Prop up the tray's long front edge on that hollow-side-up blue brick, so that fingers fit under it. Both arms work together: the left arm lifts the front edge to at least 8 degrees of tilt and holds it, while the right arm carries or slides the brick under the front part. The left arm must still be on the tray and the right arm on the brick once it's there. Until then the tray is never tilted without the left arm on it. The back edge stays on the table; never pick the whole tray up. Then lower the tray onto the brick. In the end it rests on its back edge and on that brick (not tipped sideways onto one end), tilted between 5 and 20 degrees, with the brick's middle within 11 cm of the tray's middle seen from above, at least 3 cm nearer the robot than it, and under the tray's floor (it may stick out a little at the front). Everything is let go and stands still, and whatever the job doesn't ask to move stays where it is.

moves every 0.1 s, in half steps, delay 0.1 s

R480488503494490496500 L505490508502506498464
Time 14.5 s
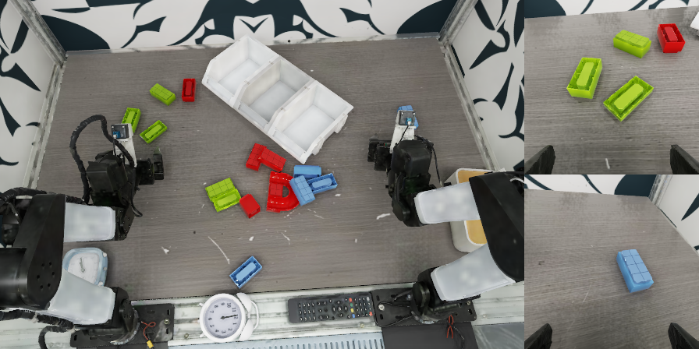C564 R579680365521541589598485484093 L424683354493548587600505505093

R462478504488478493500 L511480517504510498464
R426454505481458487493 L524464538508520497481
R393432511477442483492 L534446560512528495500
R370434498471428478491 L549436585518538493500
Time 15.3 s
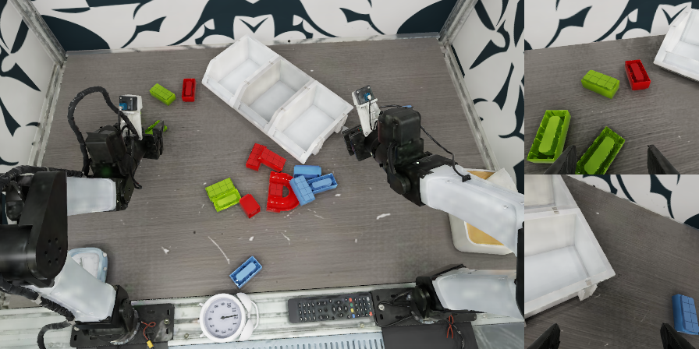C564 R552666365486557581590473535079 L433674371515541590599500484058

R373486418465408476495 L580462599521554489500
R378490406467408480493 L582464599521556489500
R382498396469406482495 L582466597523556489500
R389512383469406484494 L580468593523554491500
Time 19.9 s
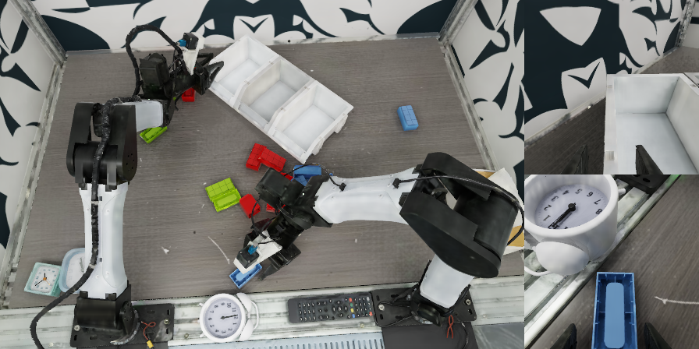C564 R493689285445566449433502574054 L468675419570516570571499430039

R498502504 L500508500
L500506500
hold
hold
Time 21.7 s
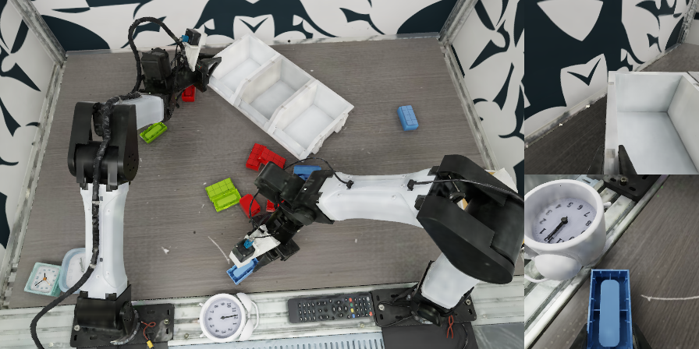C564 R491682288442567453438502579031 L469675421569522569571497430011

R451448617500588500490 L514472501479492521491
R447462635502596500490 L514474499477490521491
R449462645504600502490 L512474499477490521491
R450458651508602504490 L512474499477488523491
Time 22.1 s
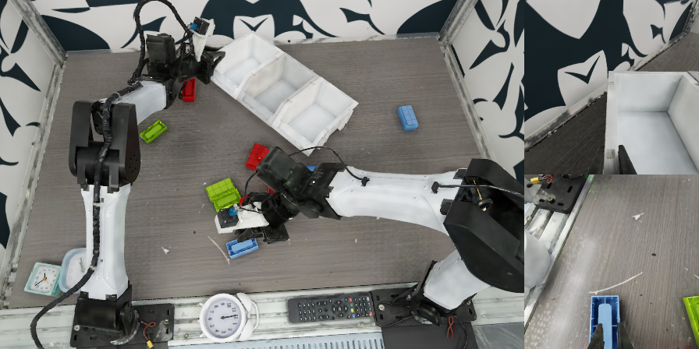C564 R486677299433570473467504594011 L471673422566531568572497431011

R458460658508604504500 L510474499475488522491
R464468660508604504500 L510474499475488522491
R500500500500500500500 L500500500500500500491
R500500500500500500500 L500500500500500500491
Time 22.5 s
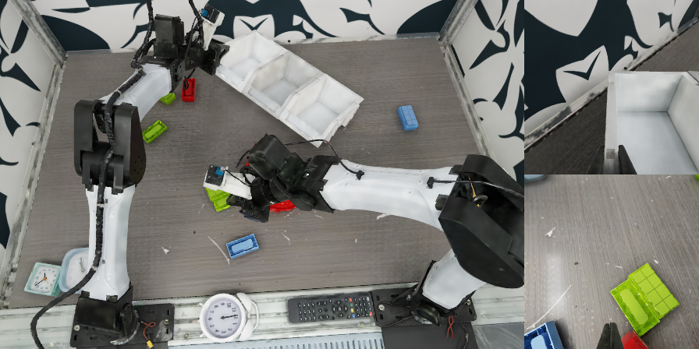C564 R480675319432573508515503599000 L475669424560545567575498434011

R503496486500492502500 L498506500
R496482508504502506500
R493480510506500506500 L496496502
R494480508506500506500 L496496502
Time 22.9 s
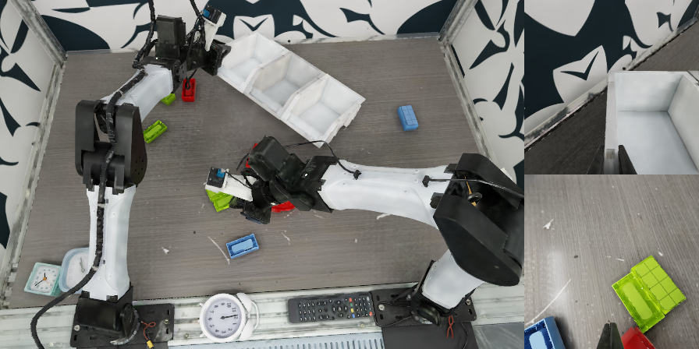C564 R481677317434575505513505599000 L475669423560544567575497434011

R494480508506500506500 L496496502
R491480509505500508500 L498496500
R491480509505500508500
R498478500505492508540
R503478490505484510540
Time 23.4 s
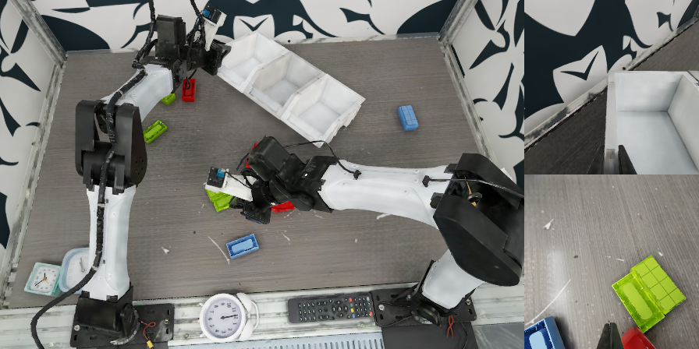C564 R481677317434575505513505599007 L475669423560544566575497434011

R514478471505468510538
R525482455505456512513
R534490444505446510507
R538496434503442510500
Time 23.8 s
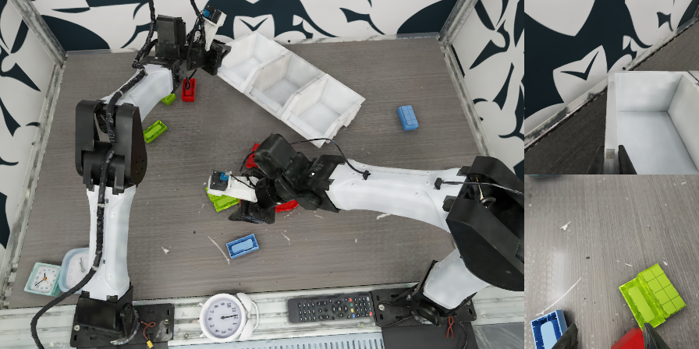C564 R482674315430571499500501600052 L475669423560544566575497434011

R539506428503438508500
R539512426501438508500
R534526432500450506500
R530536438498464504500
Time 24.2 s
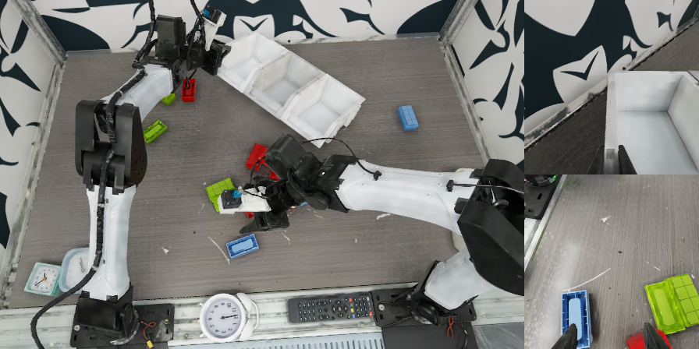C564 R487674307429568483474497597052 L475669423560544566575497434011

R521544451496478502500
R510544467496486502500
R497538478498490504500
R495542482496492504500
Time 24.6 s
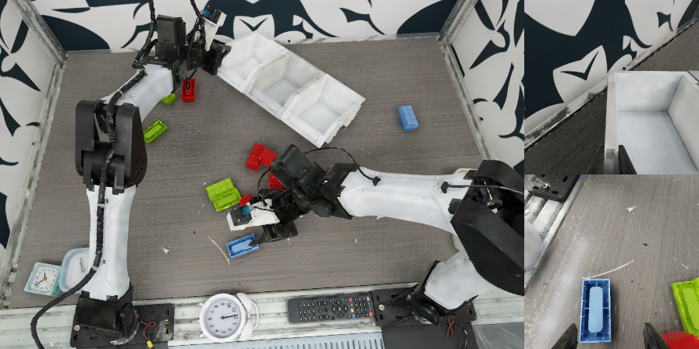C564 R490679302430568477466496594052 L475669423560544566575497434011

R499546482494494500500
R501544482494494500500
R499538482494494500500
R501536482494494500500
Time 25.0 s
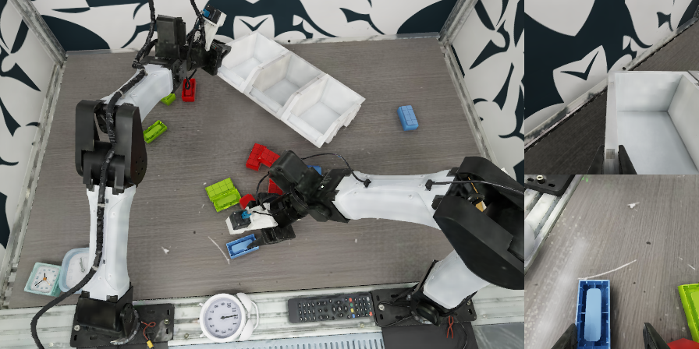C564 R489683302430567477465495594052 L475669423560544566575497434011

R503536482494494498500
R505536482494494498500
R507530482492494497500
R507526480492494497500
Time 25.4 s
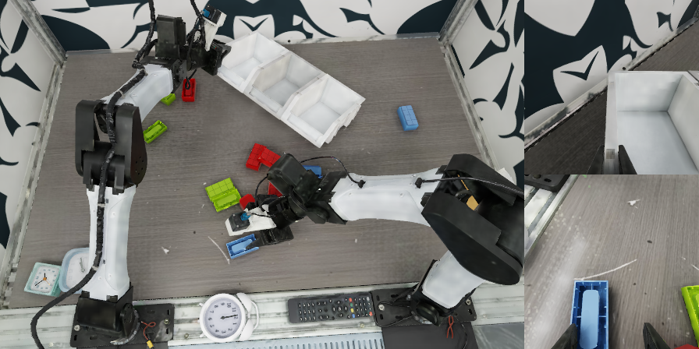C564 R488685302429567477465495594052 L475669423560544566575497434011

R507522480492494497500
R509522481492494497500
R509522479492494496500
R511522479492496496500
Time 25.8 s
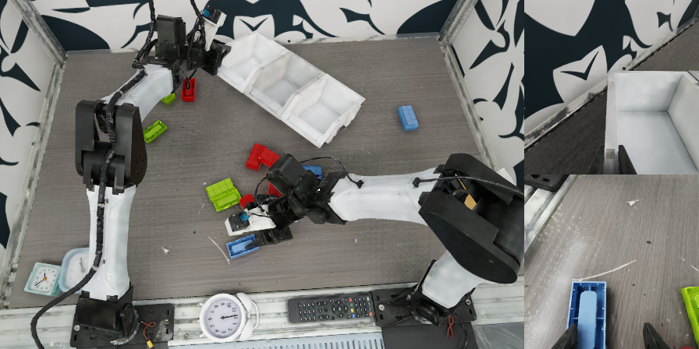C564 R488686302429566477465494593052 L475669423560544566575497434011

R509520483492496496500
R507512488496498498500
R506512492
R508512495
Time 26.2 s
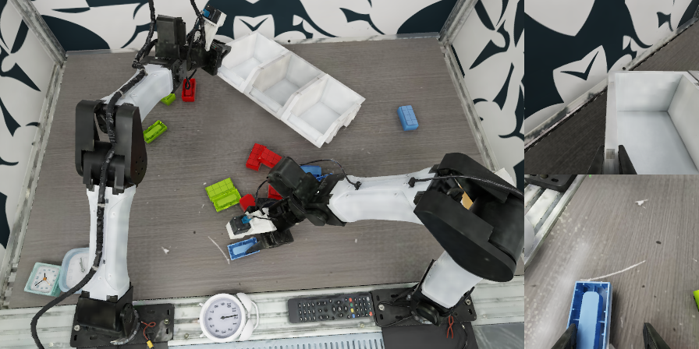C564 R488687300429565474463496593052 L475669423560544566575497434011

R508512497
R508512501498502494500
R508510503500502494500
R508510503500502494500
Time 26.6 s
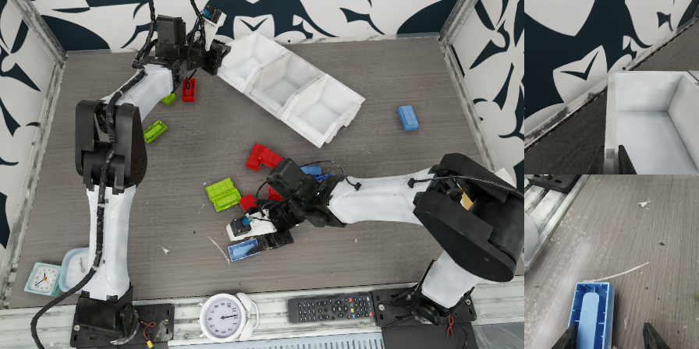C564 R488687300429565473462497593052 L475669423560544566575497434011

R508510503500502494500
R506510502500502494500
R506510502500502494500
R506510502
R506502502
R506494502
R508482503
R506470502
R510460505502502498507
R503446510504502502507
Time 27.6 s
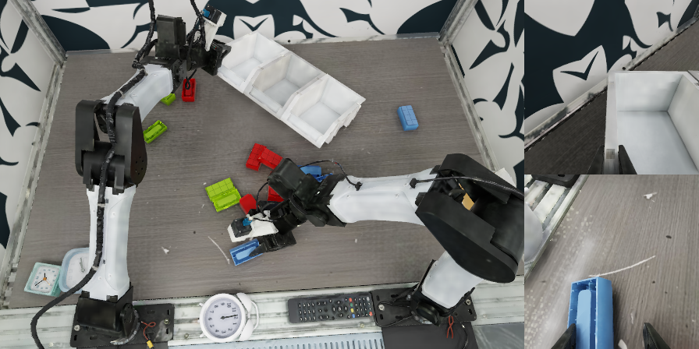C564 R491688298433568472463501593054 L475669423560544566575497434011

R493434516505500510511
R485428519509498517508
R479432521509498521505
R475438520509500521500
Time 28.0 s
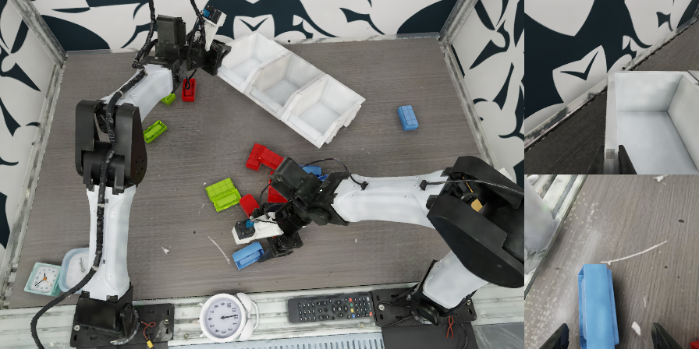C564 R494688297437572471463505593066 L475669423560544566575497434011

R473440518509500521500
R471440518509498523500
R471440520509498523500
R469440520509498523500
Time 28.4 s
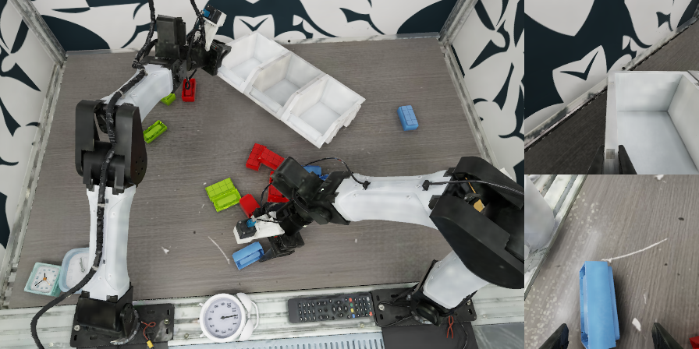C564 R495687298437572471463505593067 L475669423560544566575497434011

R471444516507498520500
R477460509505498516500
R488480501501498510500
R494494498
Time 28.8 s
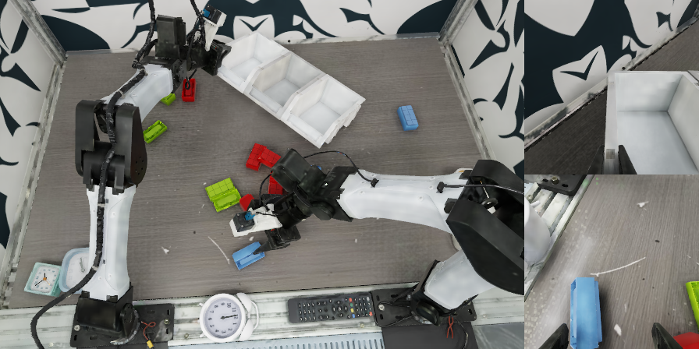C564 R492681300432568474463498593067 L475669423560544566575497434011

hold
hold
hold
R502504498
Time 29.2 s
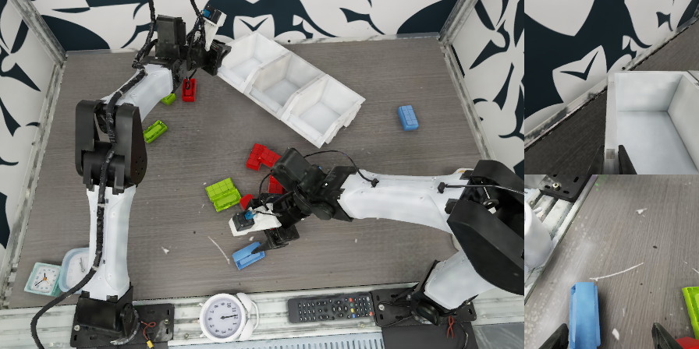C564 R491679300430567474462497593067 L475669423560544566575497434011

R502504498
R502504498
R502504498
R502504498
R502504500
R504504500
R504504500
R502504498
R502504498
R502504498
R502504500
R503506490496494496500
R501508482494488494500
R500518474495482492500
R496522474495478492500
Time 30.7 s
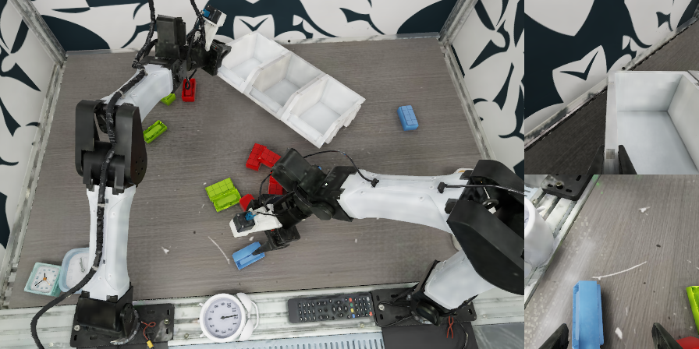C564 R491680299432567472461499592067 L475669423560544566575497434011

R492528475496482494500
R489528479496486498500
R489524487498490500500
R484522495500494502500
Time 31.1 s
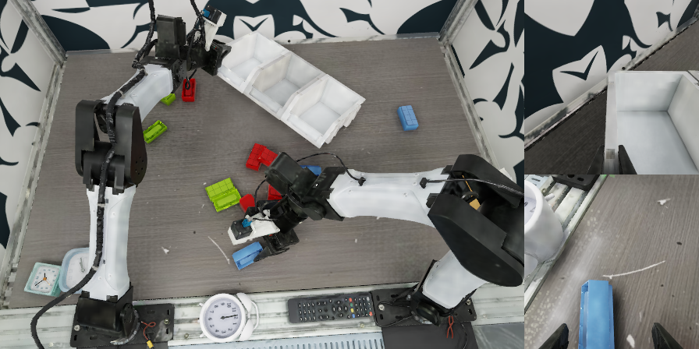C564 R491684296436569466456503590067 L475669423560544566575497434011

R482514503500494502500
R479508509500494502500
R479500513
R479492519502496504500
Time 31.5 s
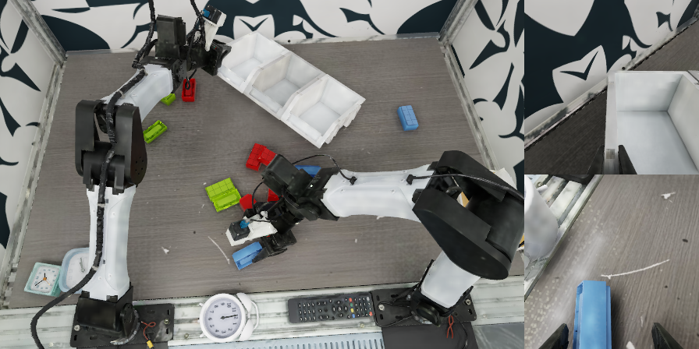C564 R490687297437569465455503589067 L475669423560544566575497434011

R483490519
R485494519
R485496521
R485498523
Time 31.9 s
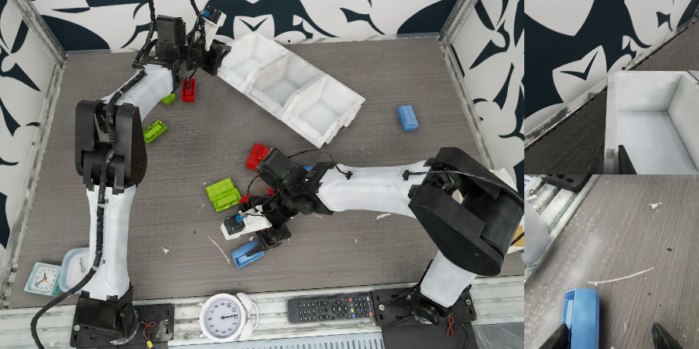C564 R487685300435568466454501589067 L475669423560544566575497434011

R495492516
R505486508
R525482492496496498500
R537476482
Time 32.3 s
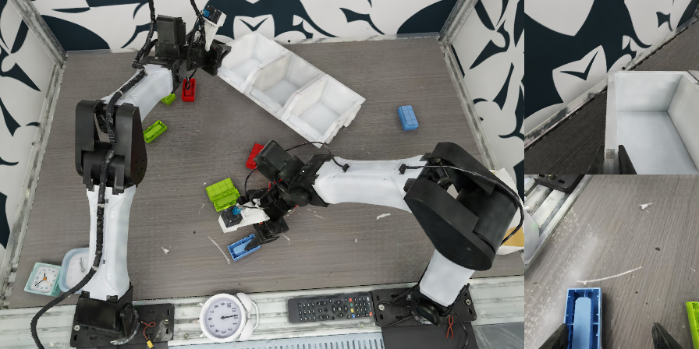C564 R487684303436569466455502589067 L475669423560544566575497434011

R540474474
R538480470
R525490478
R515498487
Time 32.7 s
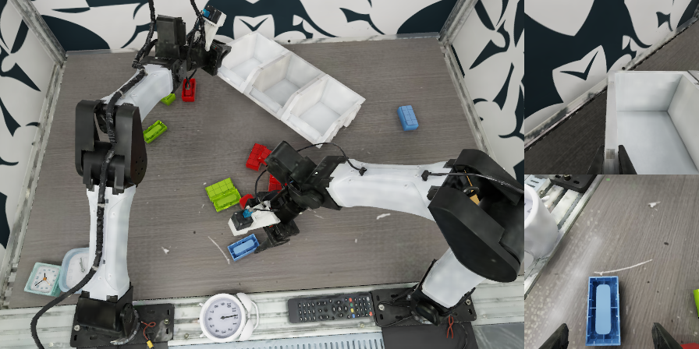C564 R492681300436569466454502589067 L475669423560544566575497434011

R506498492
R504496494
R504496494
R504496494
R504496496
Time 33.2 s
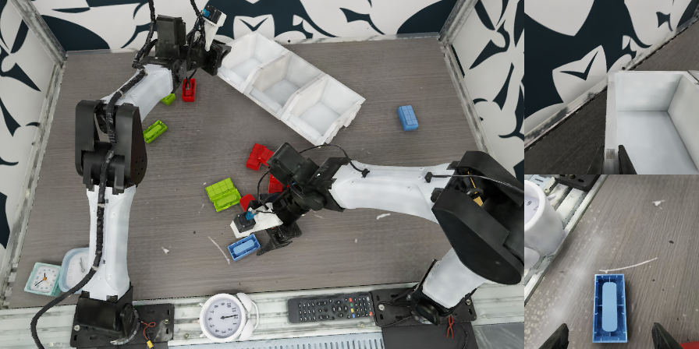C564 R493682299436569465454502589067 L475669423560544566575497434011

R502496496
R502496498
hold
hold
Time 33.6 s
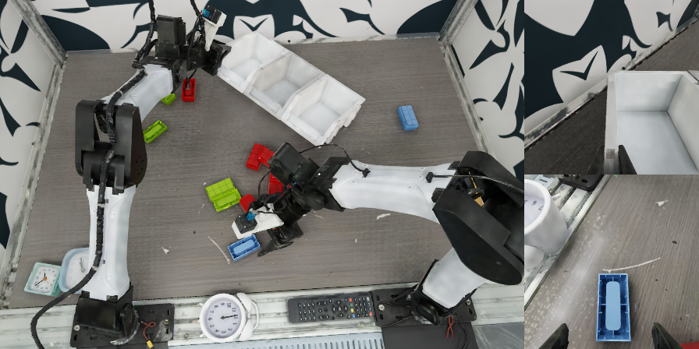C564 R493681299437568464453503588067 L475669423560544566575497434011

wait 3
R496510502
R492520501502500500500
R490532501
R488546501
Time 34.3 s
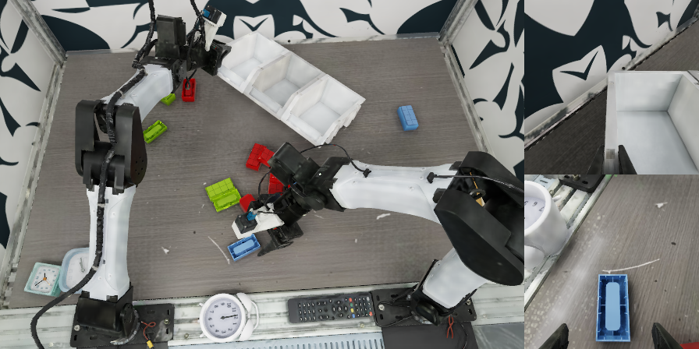C564 R493681299436568464453502588067 L475669423560544566575497434011

R490552501500500500492
R490552501500500498492
R490540499502500500491
R490532501502500500495
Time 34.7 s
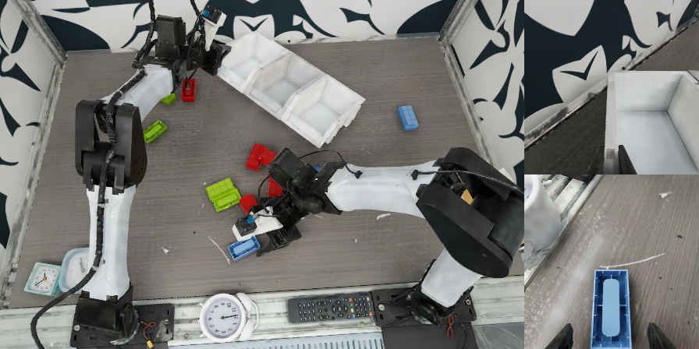C564 R493686299436568464453502588058 L475669423560544566575497434011

R492526499
R492522497
R494520498
R496520496
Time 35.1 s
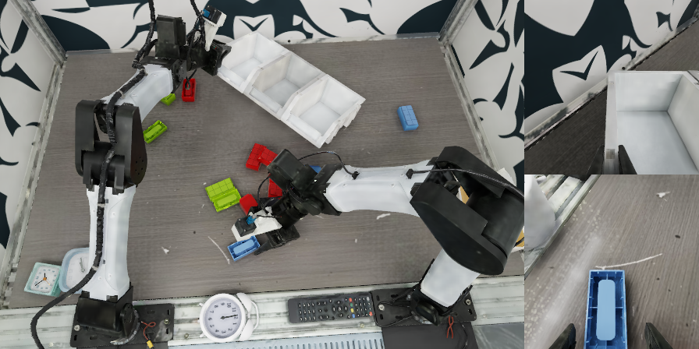C564 R492687299435567465453500588055 L475669423560544566575497434011

R496520496
R496522496
R498518496
R500512500
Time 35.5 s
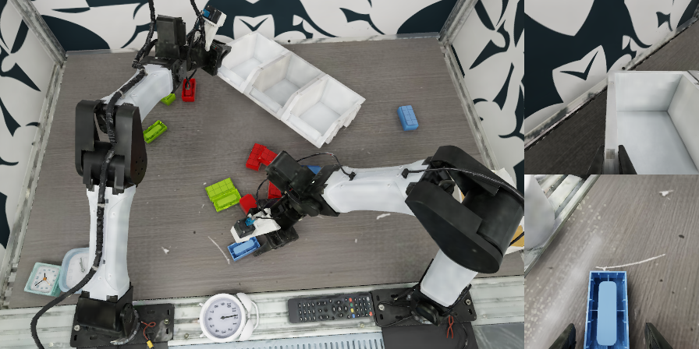C564 R492689299436568464452501588055 L475669423560544566575497434011

R500504502
R500504502
R502504502
R502504502
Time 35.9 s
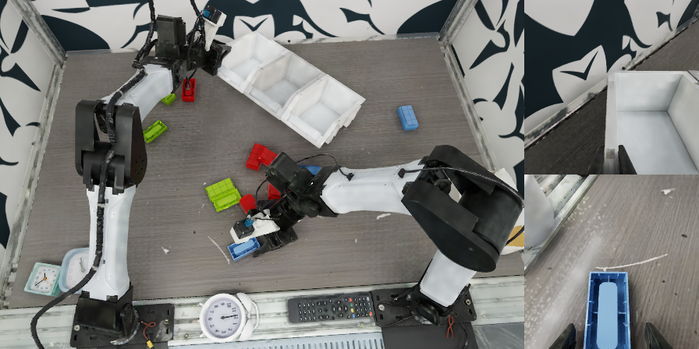C564 R491690299436568464452501588055 L475669423560544566575497434011

R502504502
hold
hold
hold
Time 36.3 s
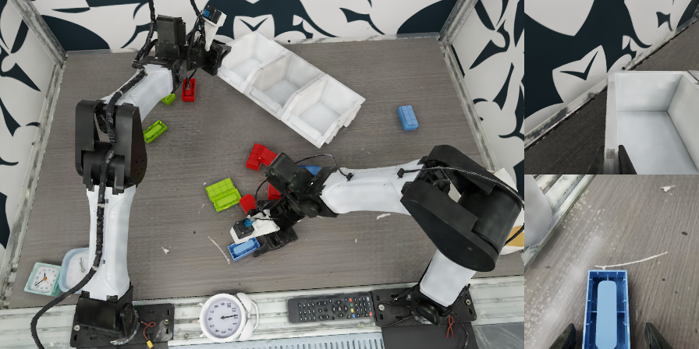C564 R491690299436568465453501588055 L475669423560544566575497434011

hold
R502500500500500500460
R502500500500500500460
R502500500500500500465
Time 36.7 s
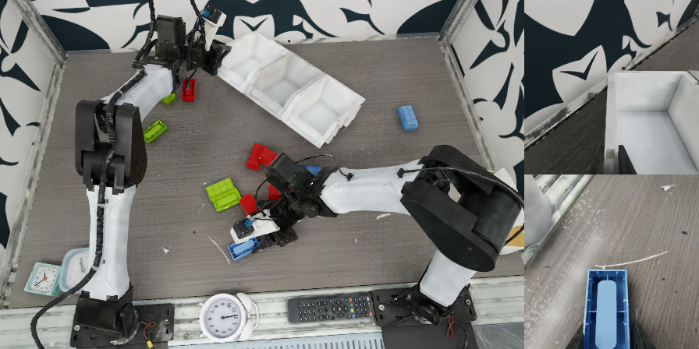C564 R491690299436568465453501588034 L475669423560544566575497434011

R502500500500500500470
R502500500500500500470
R502500500500500500470
R502500500
hold
R500488500
R500478500 L500500502498500502491
R500454500 L502498502496498504491
R500430500 L502498502496498504491
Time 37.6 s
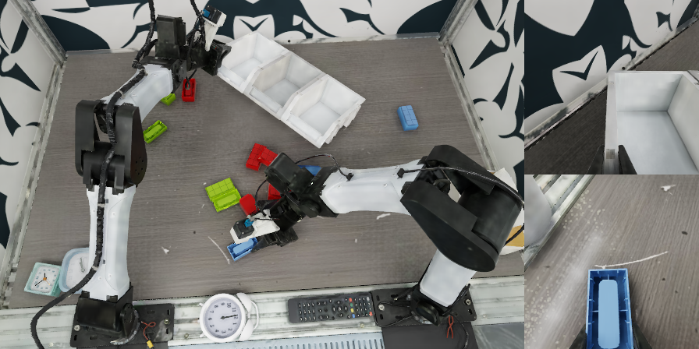C564 R492690299436569465453502588032 L475669423560545566575497434011

R484404525502518502490 L502498504494496506491
R469390552504536506490 L498496506494492508491
R461406578504558504490 L499494508492492507491
R460428594502572502490 L501494508492490507491
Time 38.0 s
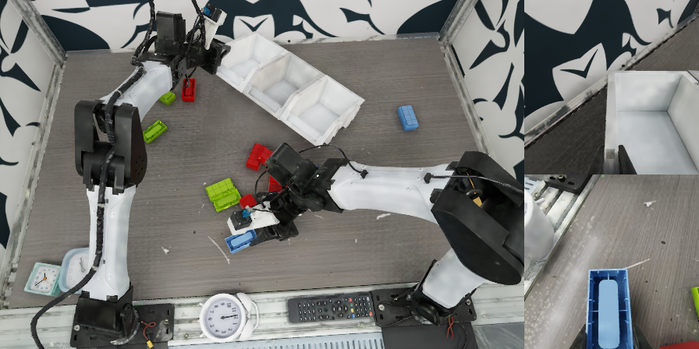C564 R491680301434569470461502592032 L475669423559548565575497434011

R461448608502582502490 L503496510492490507491
R458448622504588506490 L505498510492490507491
R458444630509592511490 L505498512492490507491
R459440634511592513490 L507502514492492505491
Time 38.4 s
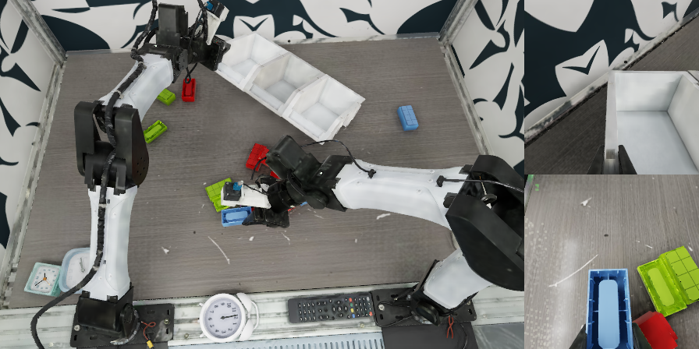C564 R488678313432573494497505600032 L475666423555553565577498436011

R463444634513592513490 L507512514492492503491
R468448630511592513490 L507524512490492501491
R476456627511592513490 L507532508490494501491
R484458623511592513490 L509532511490494499491
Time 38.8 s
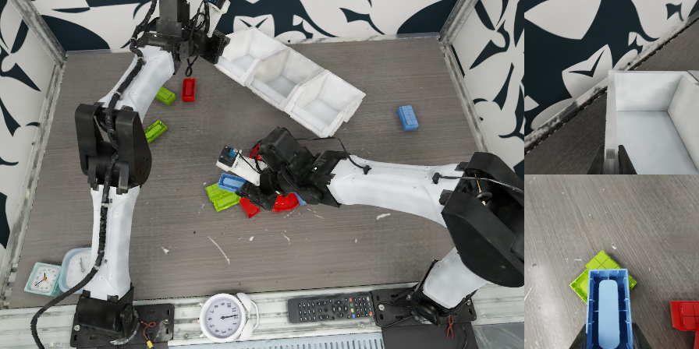C564 R486676330437574525539502592032 L475663423552556565578500438011

R490456620513594513490 L509524511494496498491
R495454616513594513490 L509518513
R503456608513594511490 L509518513
R514464601511594509490 L509516513
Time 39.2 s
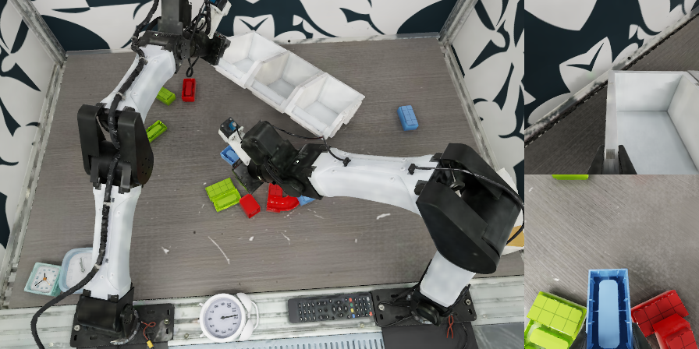C564 R485675345454573550573500568032 L475664423551558563579499438011

R522476594512594507490 L509516511
R529484586512594505490 L505512508
R535492576512594505490 L502506506
R538496569512594503490 L500502506
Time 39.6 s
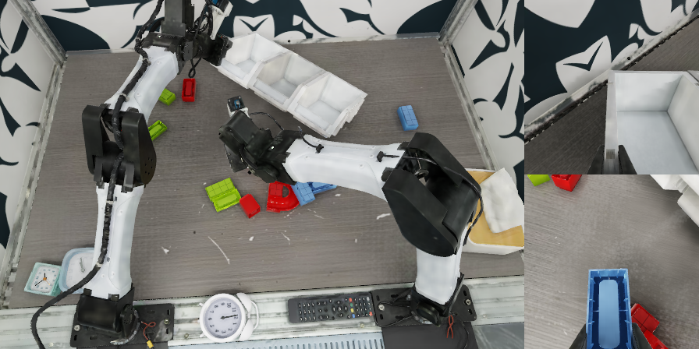C564 R487676358479573566595499531032 L476666424551558563579497439011

R540498559512592503490 L500502504
R543500551512588501490 L498502504
R544498537512578499490 L498502504
R544494527510568497490
